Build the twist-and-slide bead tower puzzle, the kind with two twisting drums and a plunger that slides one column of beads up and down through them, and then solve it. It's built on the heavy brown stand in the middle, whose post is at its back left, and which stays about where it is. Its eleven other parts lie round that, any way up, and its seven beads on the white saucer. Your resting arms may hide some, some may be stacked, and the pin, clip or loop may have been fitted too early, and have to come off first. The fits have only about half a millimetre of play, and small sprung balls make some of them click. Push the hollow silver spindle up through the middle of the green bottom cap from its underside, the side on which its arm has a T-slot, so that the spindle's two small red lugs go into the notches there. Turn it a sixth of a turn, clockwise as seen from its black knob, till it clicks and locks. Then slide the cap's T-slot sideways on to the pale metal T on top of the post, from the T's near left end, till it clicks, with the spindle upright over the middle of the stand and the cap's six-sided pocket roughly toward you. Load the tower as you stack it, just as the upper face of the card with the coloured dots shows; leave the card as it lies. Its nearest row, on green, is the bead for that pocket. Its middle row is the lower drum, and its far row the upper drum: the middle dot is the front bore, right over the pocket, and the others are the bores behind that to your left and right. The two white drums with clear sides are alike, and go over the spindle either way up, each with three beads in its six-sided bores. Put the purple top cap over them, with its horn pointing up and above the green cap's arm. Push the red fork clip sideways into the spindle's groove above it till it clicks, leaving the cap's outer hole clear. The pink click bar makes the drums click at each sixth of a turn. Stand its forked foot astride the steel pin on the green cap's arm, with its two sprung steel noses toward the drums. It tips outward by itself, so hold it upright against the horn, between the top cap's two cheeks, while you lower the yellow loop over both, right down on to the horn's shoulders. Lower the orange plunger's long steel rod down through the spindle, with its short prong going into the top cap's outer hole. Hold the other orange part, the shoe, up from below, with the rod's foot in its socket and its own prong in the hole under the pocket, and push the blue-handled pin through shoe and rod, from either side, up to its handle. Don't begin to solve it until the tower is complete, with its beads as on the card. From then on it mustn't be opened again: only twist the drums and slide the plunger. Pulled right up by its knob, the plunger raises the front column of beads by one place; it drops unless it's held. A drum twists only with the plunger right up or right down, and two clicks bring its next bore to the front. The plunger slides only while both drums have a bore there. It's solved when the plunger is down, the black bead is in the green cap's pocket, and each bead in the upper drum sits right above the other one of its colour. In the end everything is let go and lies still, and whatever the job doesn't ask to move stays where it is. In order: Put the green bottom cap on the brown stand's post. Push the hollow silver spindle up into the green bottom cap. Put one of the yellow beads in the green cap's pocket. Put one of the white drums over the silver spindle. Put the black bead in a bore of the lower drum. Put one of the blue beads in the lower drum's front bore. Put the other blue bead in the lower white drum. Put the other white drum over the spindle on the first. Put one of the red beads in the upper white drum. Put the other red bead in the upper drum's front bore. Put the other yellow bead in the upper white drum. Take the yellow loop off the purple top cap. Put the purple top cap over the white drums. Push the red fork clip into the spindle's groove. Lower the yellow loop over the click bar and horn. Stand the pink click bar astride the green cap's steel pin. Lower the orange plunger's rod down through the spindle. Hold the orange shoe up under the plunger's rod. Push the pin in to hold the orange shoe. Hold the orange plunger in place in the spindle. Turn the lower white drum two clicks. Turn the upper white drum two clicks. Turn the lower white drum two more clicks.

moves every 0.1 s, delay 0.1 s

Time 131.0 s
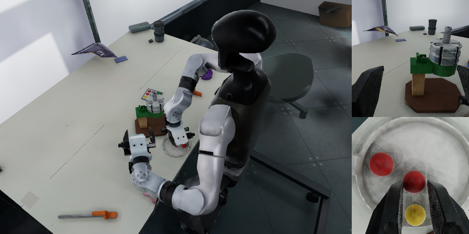C550 R501704383506598483405500468020e519632420 L470656370484497599599500516069e515645304

hold
R498482499
R497465498500503500490
R495447497498509500490
R496441497497516500504
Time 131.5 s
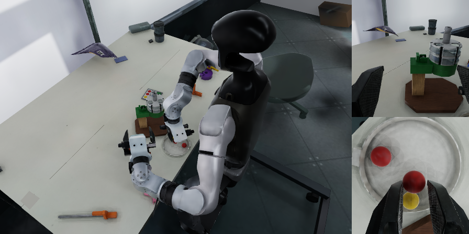C550 R499697383504599484405499470020e519627422 L470656370484497599599500516069e515645304

R500440506496519500500
R505441515496520500490
R509447528495520500490
R512451533494518500504
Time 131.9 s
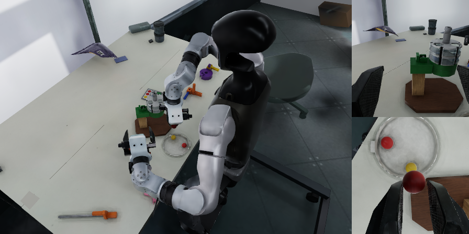C550 R499676388498598480400497493020e523615429 L470656370484497599599500516069e515645304

R510457540494518500500
R509461542494517500490e544486531
R501470539493516501490e539494524
R494477536493514502504
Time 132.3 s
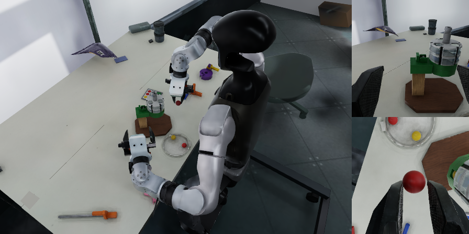C550 R502663402495597476401498516020e535608441 L470656370484497599599500516069e515645304

R490483530494512503500
R479490526494513503490
R468495522493515503490
R468497518494513503504
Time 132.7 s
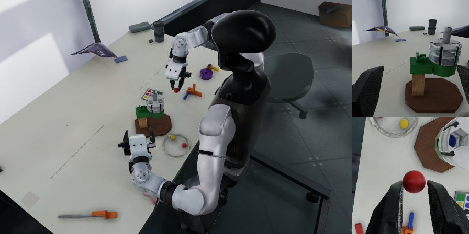C550 R499658415488594469406500534020e543608445 L470656370484497599599500516069e515645304

R467500511495512503500
R466503504496509503490
R466504501496509503490
R473501504497508503504
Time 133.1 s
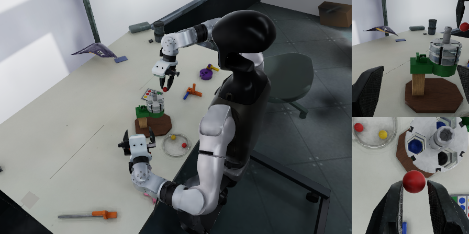C550 R490659416485592465410502544020e538611443 L470656370484497599599500516069e515645304

R478501503498506503500
R482501501499504503490
R484501500499503503490
R487500500499503503504
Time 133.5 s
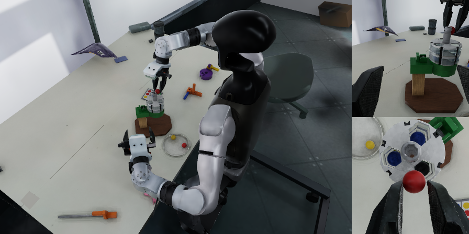C550 R482661416481591463413502550020e533613440 L470656370484497599599500516069e515645304

R490501500500502502500
R493502500500502502490
R494503500
R495504500500501502504
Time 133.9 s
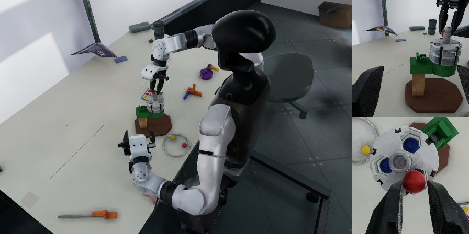C550 R480663415480591463414502551020e531615439 L470656370484497599599500516069e515645304

R495502500
R496500501500501502490
R497498501
R498497501500500501504
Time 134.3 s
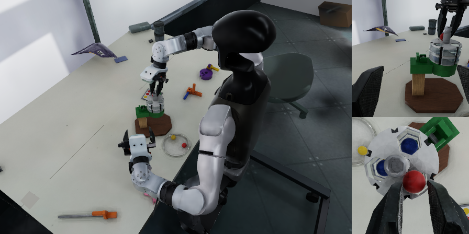C550 R479665415480591463414502552020e531616439 L470656370484497599599500516069e515645304

R498497501
R497497501500500501490
R497497501
R498497501500500502504
